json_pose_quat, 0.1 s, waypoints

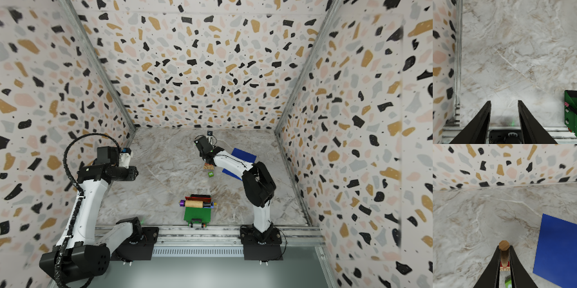R 436 -38 151, 77 -2 -64, -4 -100 -2, 14. L 233 334 198, 48 -1 -87, 1 -100 1, 43. Camera -133 -52 872, 64 -3 -76, 0 -100 4
{"right": {"position": [0.436, -0.038, 0.151], "rotation": [0.001, 0.905, -0.022, 0.426], "gripper": 0.014}, "left": {"position": [0.233, 0.334, 0.198], "rotation": [0.004, 0.968, 0.005, 0.250], "gripper": 0.043}}

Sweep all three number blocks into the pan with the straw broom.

{"right": {"position": [0.409, -0.047, 0.140], "rotation": [0.033, 0.910, -0.081, 0.405], "gripper": 0.000}, "left": {"position": [0.234, 0.333, 0.198], "rotation": [0.002, 0.968, 0.001, 0.253], "gripper": 0.044}}
